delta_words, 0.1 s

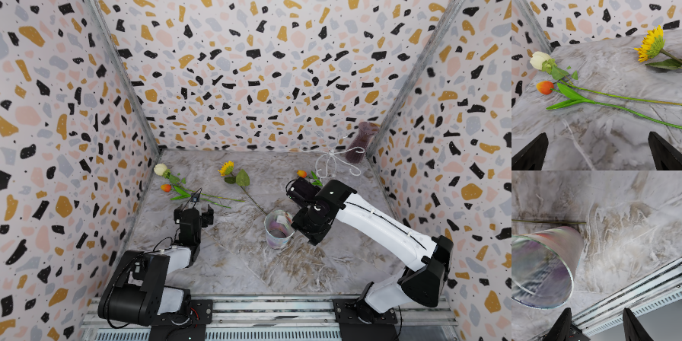R 180 694 320, -7 100 6, 75 9 -66, 49. L -220 796 474, -16 35 92, 98 16 11, 98. Camera 885, 2 76 65, 100 -3 0

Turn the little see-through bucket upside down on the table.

R left 5 down 13 away 9 tipaway 0 close 1 L right 2 up 2 tipnear 3 tipright 4
